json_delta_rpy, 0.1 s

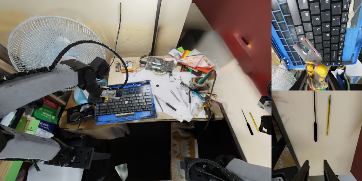R 166 -519 90, 0 -20 -98, 3 -98 20, 27. L 265 200 70, 8 2 -100, -100 -6 -8, 37. Camera 27 -15 590, 50 8 -86, 9 -100 -4

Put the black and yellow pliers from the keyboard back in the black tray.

{"right": {"grip": 0.30}, "left": {"position": {"x": -0.3, "y": 0.3, "z": 0.6}, "rotation": {"roll": 0.2, "pitch": 0.0, "yaw": -0.4}, "grip": 0.00}}
